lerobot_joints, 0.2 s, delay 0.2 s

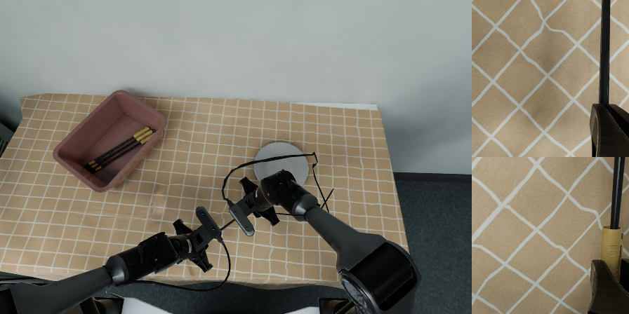R joints 33 102 -62 10 47 -101, 274 -83 61, 5 20 -98, 78 60 16, 16. L joints -53 86 -40 2 27 -5, 177 48 60, 22 -29 -93, -80 -60 0, 5. Camera 66 -38 874, 41 0 -91, 0 -100 0
{"right_j1.pos": 32.6, "right_j2.pos": 102.0, "right_j3.pos": -62.3, "right_j4.pos": 10.1, "right_j5.pos": 47.1, "right_j6.pos": -100.9, "right_grip.pos": 16, "left_j1.pos": -53.4, "left_j2.pos": 85.7, "left_j3.pos": -40.4, "left_j4.pos": 2.4, "left_j5.pos": 27.1, "left_j6.pos": -4.8, "left_grip.pos": 5}

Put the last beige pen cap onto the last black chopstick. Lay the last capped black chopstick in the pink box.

{"right_j1.pos": 36.5, "right_j2.pos": 101.6, "right_j3.pos": -61.1, "right_j4.pos": 10.1, "right_j5.pos": 45.1, "right_j6.pos": -96.7, "right_grip.pos": 1, "left_j1.pos": -53.4, "left_j2.pos": 85.7, "left_j3.pos": -40.4, "left_j4.pos": 2.4, "left_j5.pos": 27.3, "left_j6.pos": -4.8, "left_grip.pos": 0}
